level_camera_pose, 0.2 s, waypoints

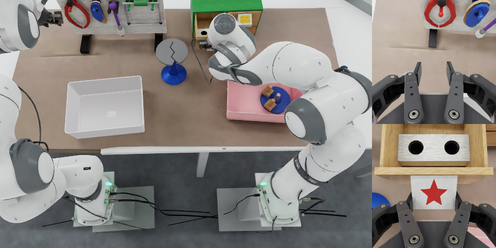R 113 977 771, -2 89 45, 100 0 5, 64. L -497 767 717, -4 87 49, 100 0 8, 44. Camera 1110, -1 92 38, 100 1 0
R528744443498589545600500505064 L376692429496587549600500508044

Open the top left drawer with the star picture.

R529744439499588547600499505023
